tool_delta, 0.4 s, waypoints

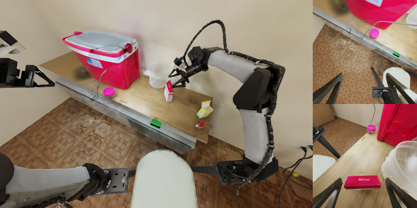R 105 353 433, -83 54 -10, -13 -1 99, 92. L -397 206 222, -3 88 48, 100 0 6, 93. Camera 511, 2 81 58, 100 -3 0

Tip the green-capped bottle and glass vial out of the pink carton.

R502501500503506500501 L500500500
